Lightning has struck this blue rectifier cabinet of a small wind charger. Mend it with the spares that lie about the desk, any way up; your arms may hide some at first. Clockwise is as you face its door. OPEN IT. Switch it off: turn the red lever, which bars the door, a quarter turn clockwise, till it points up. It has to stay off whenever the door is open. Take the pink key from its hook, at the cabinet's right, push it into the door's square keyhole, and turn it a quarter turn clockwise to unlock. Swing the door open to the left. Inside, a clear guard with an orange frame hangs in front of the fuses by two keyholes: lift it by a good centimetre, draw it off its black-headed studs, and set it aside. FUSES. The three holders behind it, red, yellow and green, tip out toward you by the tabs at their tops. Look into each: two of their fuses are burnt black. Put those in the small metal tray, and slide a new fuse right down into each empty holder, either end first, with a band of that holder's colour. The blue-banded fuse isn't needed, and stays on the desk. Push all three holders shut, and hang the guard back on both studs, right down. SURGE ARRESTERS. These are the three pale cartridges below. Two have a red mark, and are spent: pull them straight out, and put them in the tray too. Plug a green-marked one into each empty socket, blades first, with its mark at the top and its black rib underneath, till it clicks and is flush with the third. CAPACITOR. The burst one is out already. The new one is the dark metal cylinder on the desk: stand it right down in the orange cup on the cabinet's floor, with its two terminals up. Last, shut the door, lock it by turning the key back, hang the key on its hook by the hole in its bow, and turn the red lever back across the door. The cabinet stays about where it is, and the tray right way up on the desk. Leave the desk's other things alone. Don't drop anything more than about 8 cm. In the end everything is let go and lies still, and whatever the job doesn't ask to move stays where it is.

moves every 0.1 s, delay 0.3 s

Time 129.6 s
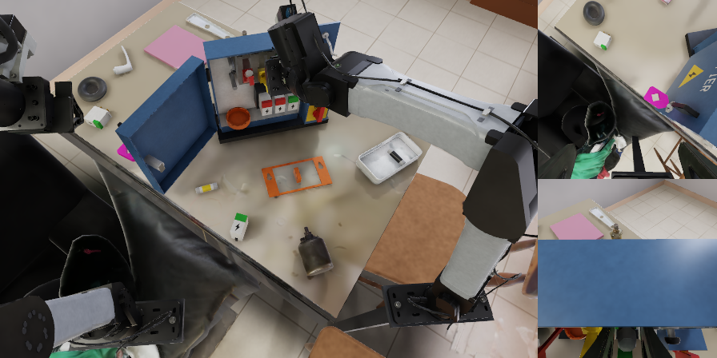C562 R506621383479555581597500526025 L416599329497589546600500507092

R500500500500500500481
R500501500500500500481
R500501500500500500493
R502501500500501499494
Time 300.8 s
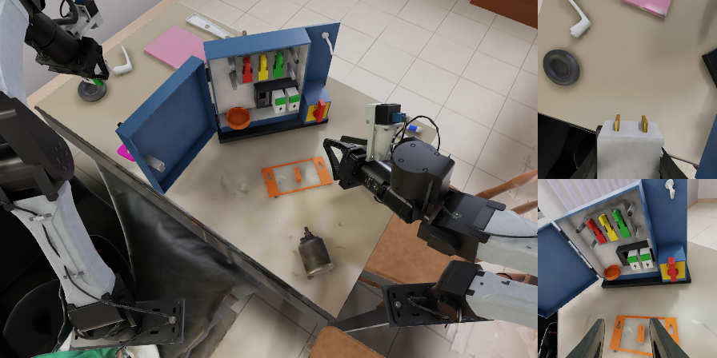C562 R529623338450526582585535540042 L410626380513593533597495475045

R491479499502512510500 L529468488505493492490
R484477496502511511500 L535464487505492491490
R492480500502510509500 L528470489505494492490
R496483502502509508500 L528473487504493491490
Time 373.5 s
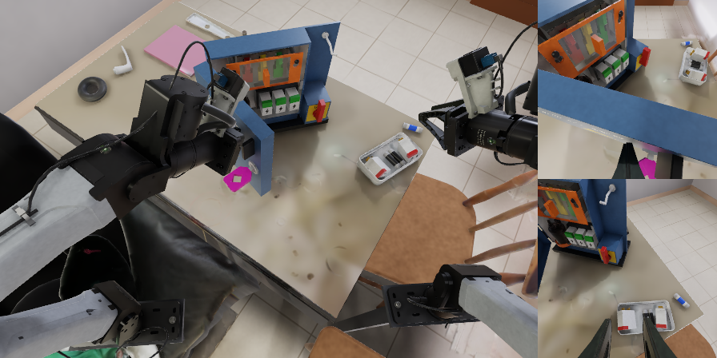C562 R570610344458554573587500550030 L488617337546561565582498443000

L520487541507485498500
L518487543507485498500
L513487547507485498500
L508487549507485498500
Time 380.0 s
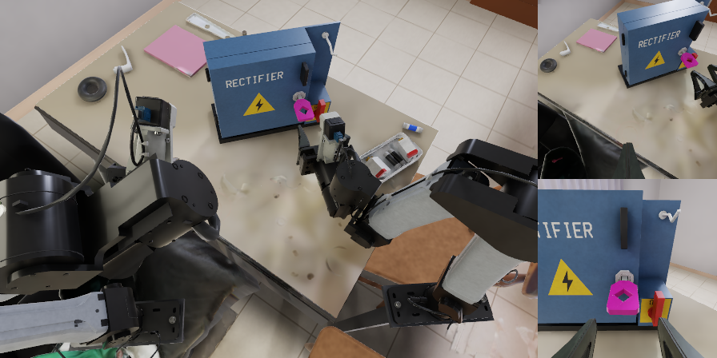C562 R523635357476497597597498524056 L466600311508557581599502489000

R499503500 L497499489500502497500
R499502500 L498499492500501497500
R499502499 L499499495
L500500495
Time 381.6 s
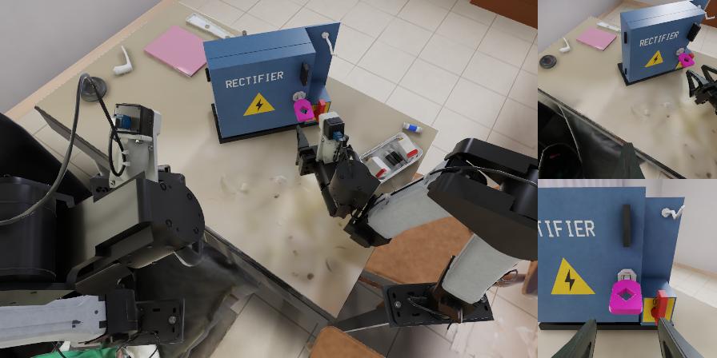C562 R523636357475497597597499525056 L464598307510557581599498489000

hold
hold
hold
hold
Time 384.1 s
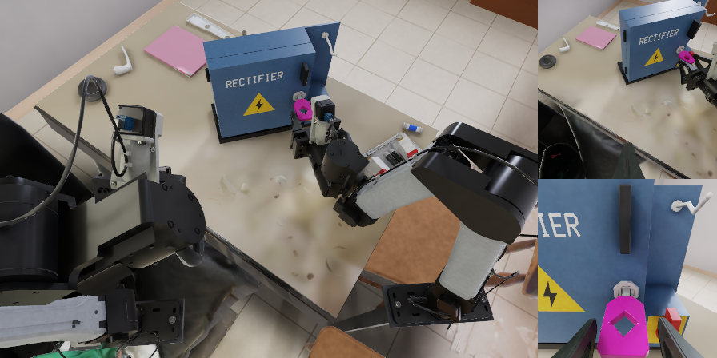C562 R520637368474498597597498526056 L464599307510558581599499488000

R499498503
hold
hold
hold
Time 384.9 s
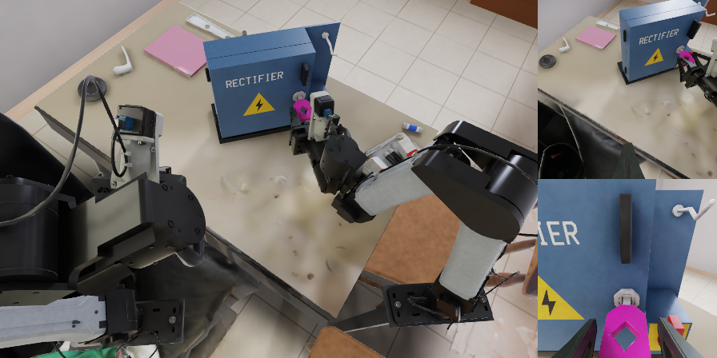C562 R519636369474497597597499526056 L464599307510558581599499488000

R500500500500500500489
R500500500500500500489
R500500500500500500489
R500500500505501482490
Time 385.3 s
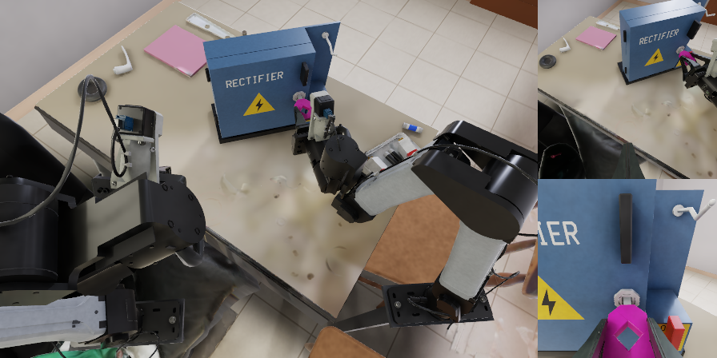C562 R519636369474497597597499526036 L464599307510558581599499488000

R500500500510501464490
R500500500514501448490
R500500500516501440490
R500500499517501436490
R500500499518501434490
R500500499518501432490
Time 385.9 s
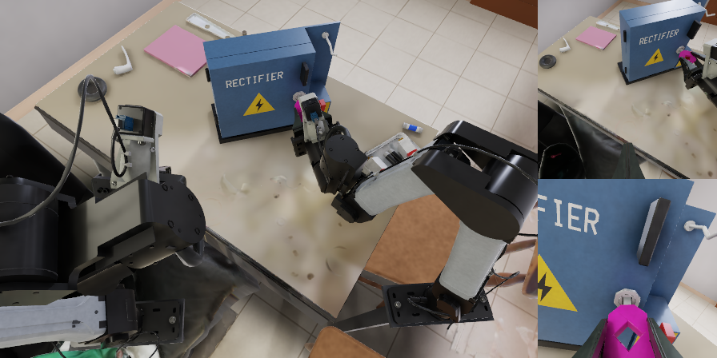C562 R519636369473498596592468524036 L464599307510558581599499488000

R500500499518501432490
R500500499518501432490
R501500500518501432490
R501500500513501450490
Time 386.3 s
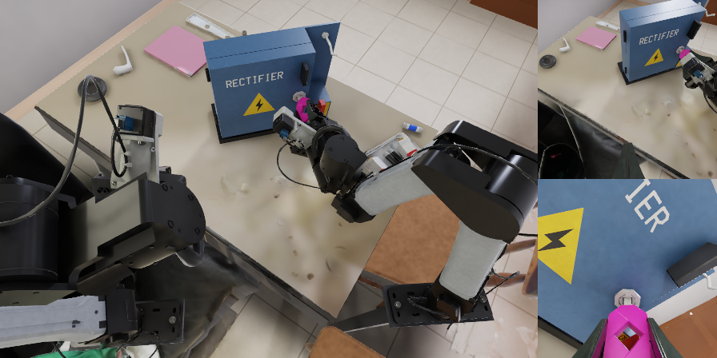C562 R519635369472499596555418515036 L464599307510558581599499488000

R501500500508501469490
R501500500504501483490
R501500500502501491490
R501500500502501493490
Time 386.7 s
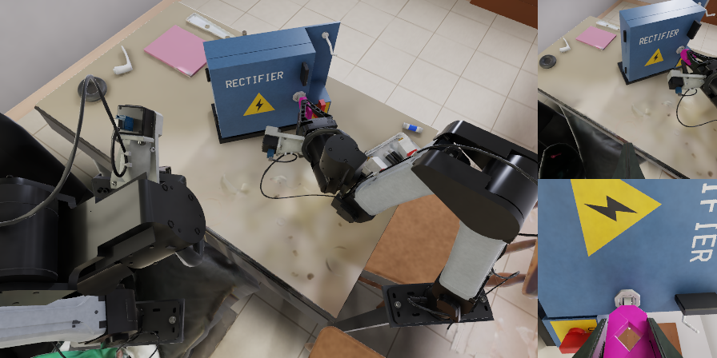C562 R518635369472501596502400502036 L464599307510558581599499488000

R501500500502501494490
R501500500501501495490
R502500500501501497490
hold
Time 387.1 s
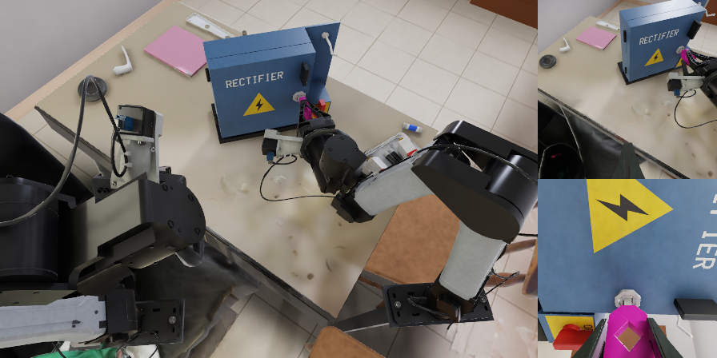C562 R518635369472501596495400500036 L464599307510558581599499488000

R502500500499501504514
R502500500498501510511
R502499500497493510507
R500499500497484510500
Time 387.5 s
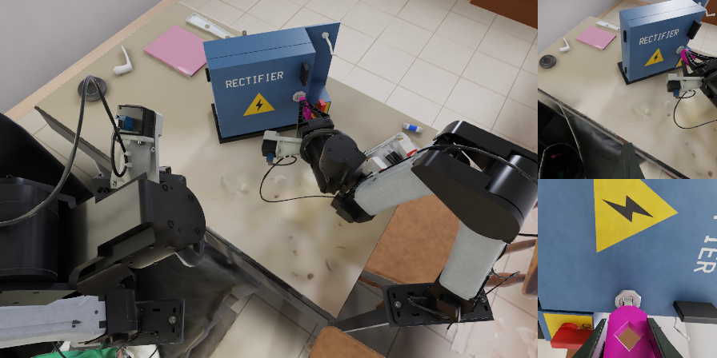C562 R518636369472502596490400499037 L464599307510558581599499488000

R498500498497477509500
R492498492498471508500
R488494488498468508500
R487494486498467507500
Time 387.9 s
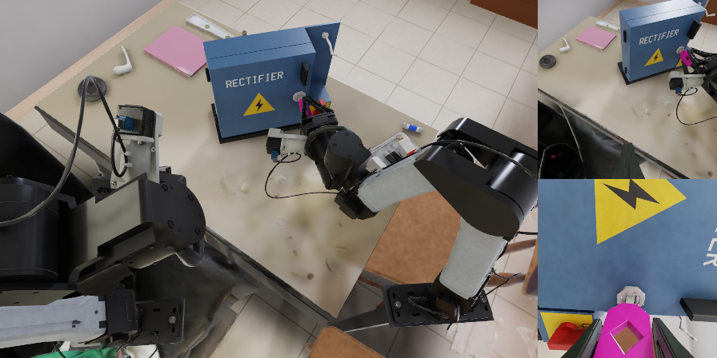C562 R520637371468503595491400500046 L464599307510558581599499488000

R486494484497466507500
R486494483497465506500
R486494482497465506500
R485494482497465506500
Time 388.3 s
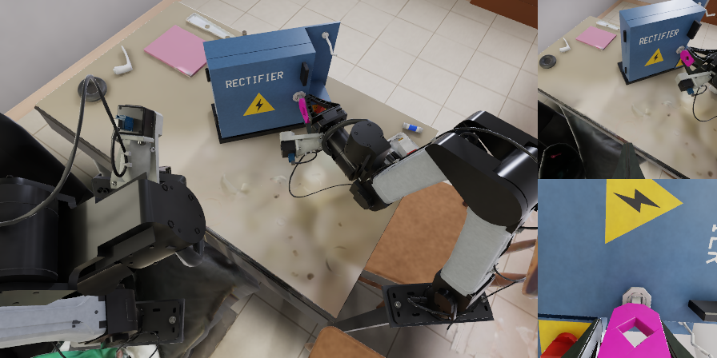C562 R520637373447503584492400499046 L464599307510558581599499488000

R485494484496473506500
R486499485495481505500
R489501486494488504500
R493501491494493504500
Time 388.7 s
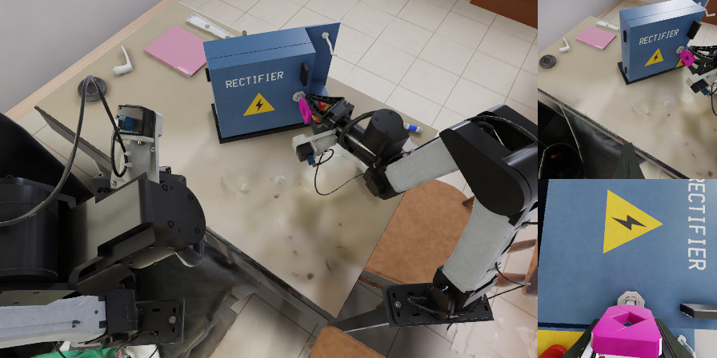C562 R520636372426501567494400496046 L464599307510558581599499488000

R495500494494495504500
R496499495495496504500
R497499496495497504500
R498499498497499503500
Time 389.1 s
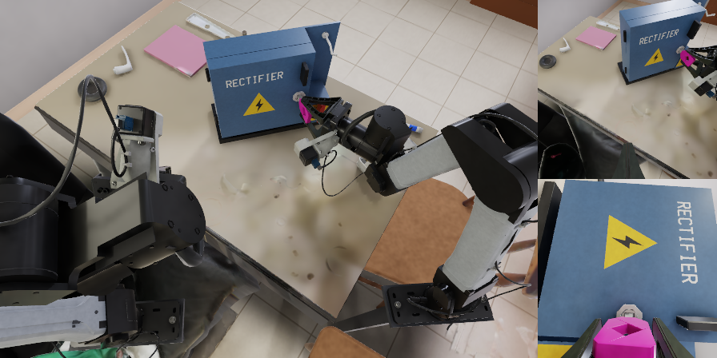C562 R518636370419502559495400496046 L464599307510558581599499488000

R499499499498500502500
hold
hold
hold
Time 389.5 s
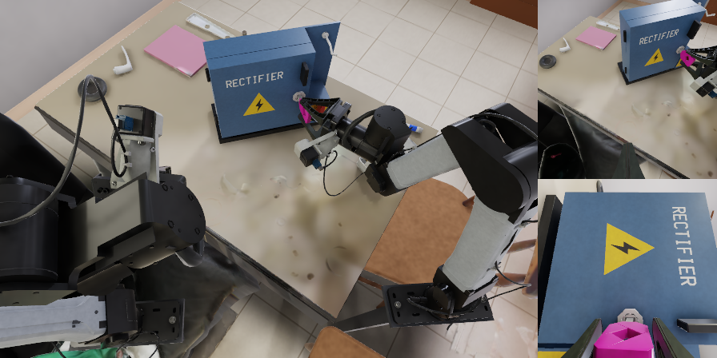C562 R517636369417502556498400500046 L464599307510558581599499488000

R500499500501500500476
R500500500501500500476
R500500500500500500488
R500501500500500500487
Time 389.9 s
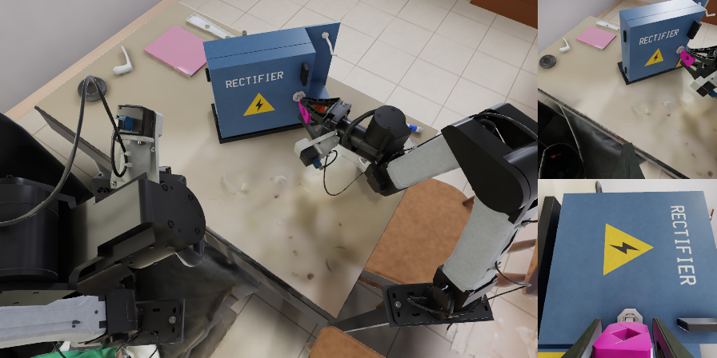C562 R517636369417501556499400501041 L464599307510558581599499488000

R500500500500500500487
R500500494
R500500489
R502500485
R503500481
R505499476
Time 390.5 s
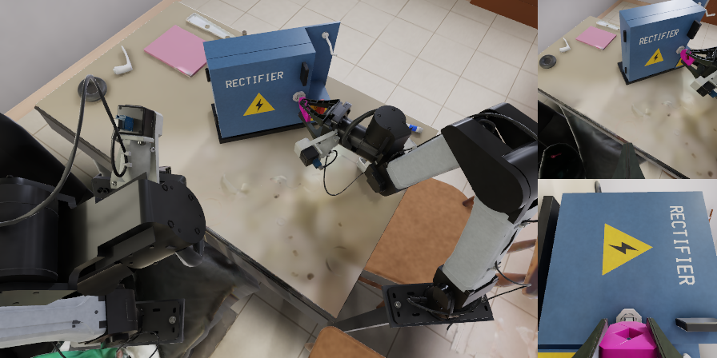C562 R517636369417501556499400500036 L464599307510558581599499488000

R506499472
R509498466498501500490
R512494464498503502490
R512489476493508505490
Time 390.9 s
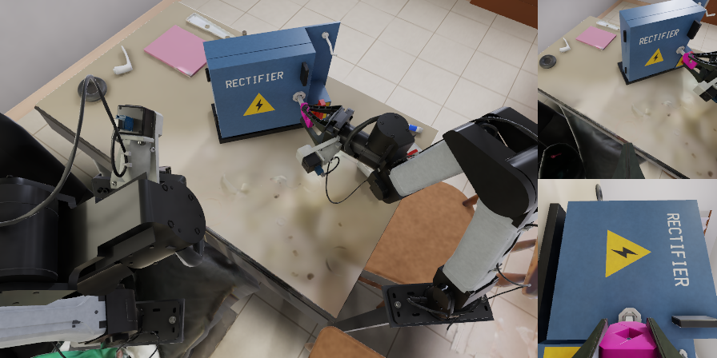C562 R518637364417501556499400501036 L464599307510558581599499488000

R512488491488512508490
R512487502484516510490
R513488506482518512490
R514488507481518512490
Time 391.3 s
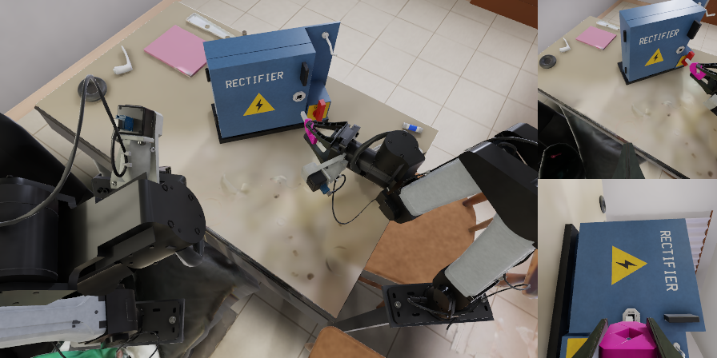C562 R519636354418503557501400505036 L464599307510558581599499488000

R515488508481519513490
R514484509483519513490
R513480510484519514490
R512476512485520515490
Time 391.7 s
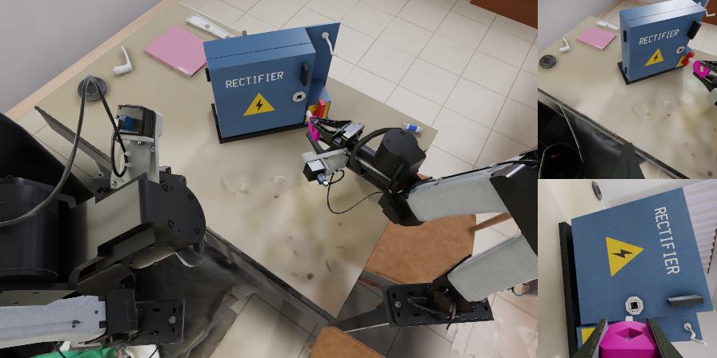C562 R521634355426509567511404524036 L464599307510558581599499488000

R512473512486520516490
R512474511486520516490
R512474511486520515490
R511473511487519515490
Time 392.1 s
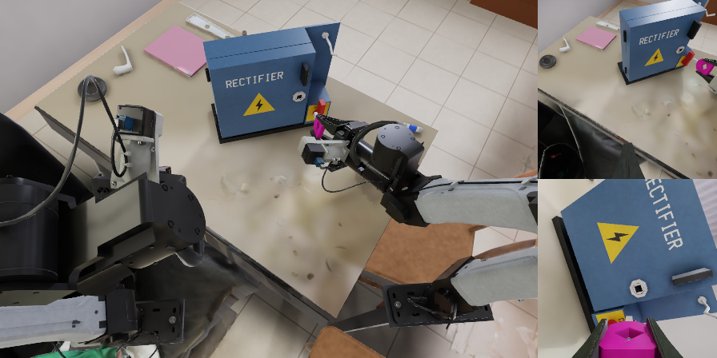C562 R524633357438518576524412541036 L464599307510558581599499488000

R511472511487519516490
R511472510487519516490
R511472509487519516490
R510471508488519516490
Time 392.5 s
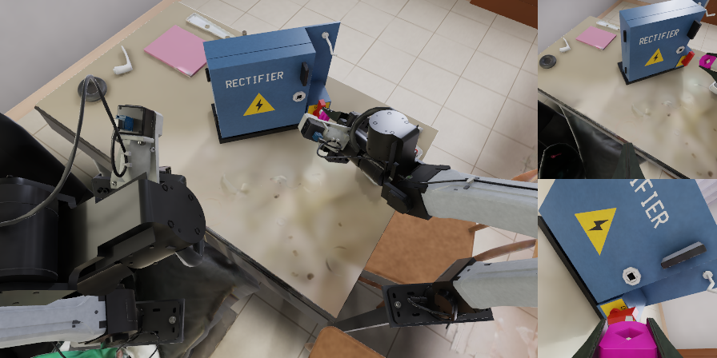C562 R527631360450529582540424551036 L464599307510558581599499488000

R510471508488519517490
R511472509488520517490
R512472510488520517490
R511474510487520516490
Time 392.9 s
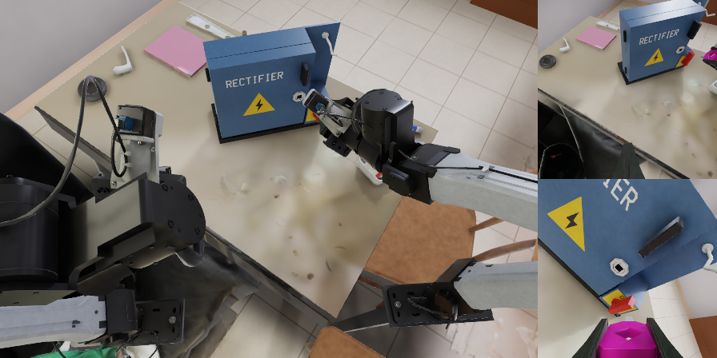C562 R529628362461540583556439556036 L464599307510558581599499488000

R510478510487519515490
R510482511486519515490
R511484511486519514490
R510483510486519514490
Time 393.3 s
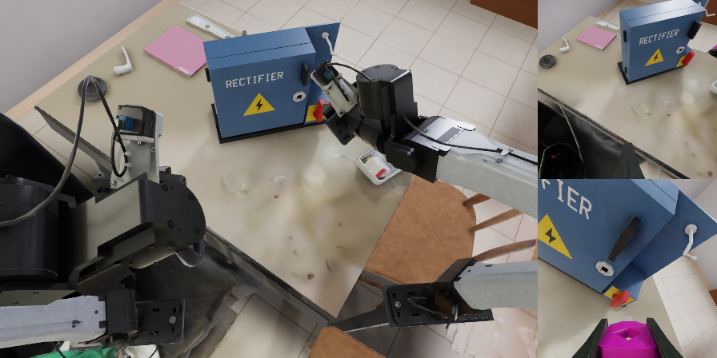C562 R531623363470550581572457554036 L464599307510558581599499488000

R508483510486518514490
R507483509486518515490
R506484509486518515490
R504486512486516514490
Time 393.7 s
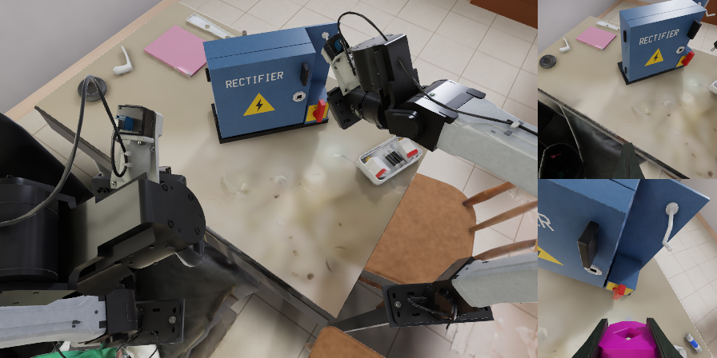C562 R535620365478562575585474546036 L464599307510558581599499488000

R502487515487515513490
R501491512492511511490
R499494511496506508490
R499496509498503504490
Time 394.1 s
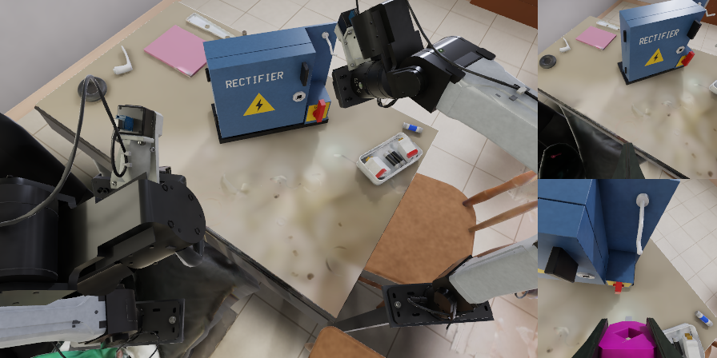C562 R537616368484573567594491533036 L464599307510558581599499488000

R499497510
R499499509
R500498509
R501497509
